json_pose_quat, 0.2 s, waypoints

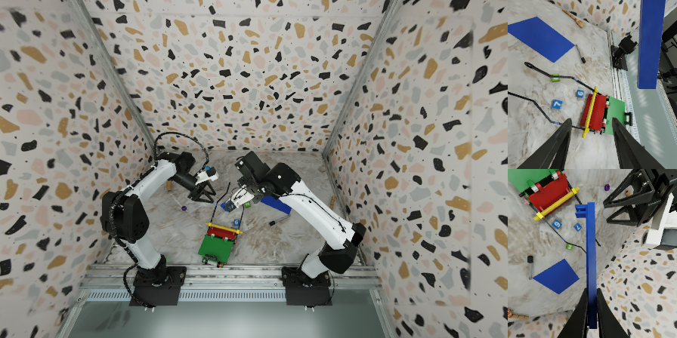R 244 -44 307, 46 31 -83, 57 62 54, 12. L 264 101 207, -25 -77 -59, -91 -2 42, 54. Camera -133 -52 872, 64 -3 -76, 0 -100 4
{"right": {"position": [0.244, -0.044, 0.307], "rotation": [0.162, 0.364, 0.885, 0.241], "gripper": 0.012}, "left": {"position": [0.264, 0.101, 0.207], "rotation": [0.426, 0.697, -0.555, 0.159], "gripper": 0.054}}

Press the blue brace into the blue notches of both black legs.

{"right": {"position": [0.257, -0.023, 0.294], "rotation": [0.216, 0.295, 0.905, 0.217], "gripper": 0.000}, "left": {"position": [0.261, 0.097, 0.216], "rotation": [0.451, 0.686, -0.546, 0.168]}}
